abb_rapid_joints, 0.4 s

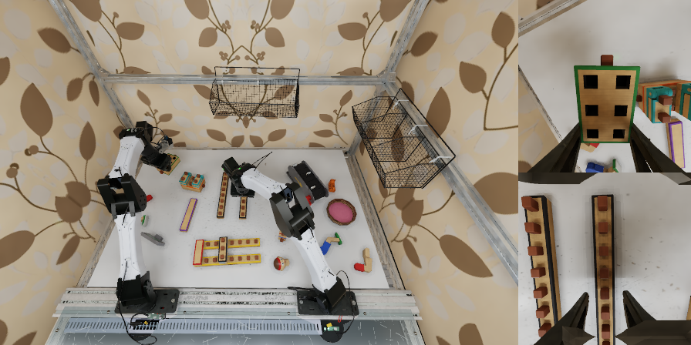R joints 39 136 113 -51 12 39, 430 -1 43, 34 2 -94, -3 -100 -3, 48. L joints 9 145 146 -78 5 31, 530 376 111, 23 -4 -97, -37 -93 -5, 63. Camera -112 -76 867, 63 1 -78, 1 -100 0
T_ROB_R: MoveAbsJ [39.3,135.7,112.7,-50.6,12.0,39.1], vmax, fine, tool0;
T_ROB_R: g_MoveTo 47.9;
T_ROB_L: MoveAbsJ [8.6,145.3,146.0,-77.7,4.9,30.5], vmax, fine, tool0;
T_ROB_L: g_MoveTo 62.9;

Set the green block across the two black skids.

T_ROB_R: MoveAbsJ [34.3,117.1,89.9,-23.2,-8.0,48.9], vmax, fine, tool0;
T_ROB_R: g_MoveTo 48.4;
T_ROB_L: MoveAbsJ [2.8,126.5,120.1,-57.0,16.1,10.4], vmax, fine, tool0;
T_ROB_L: g_MoveTo 38.3;
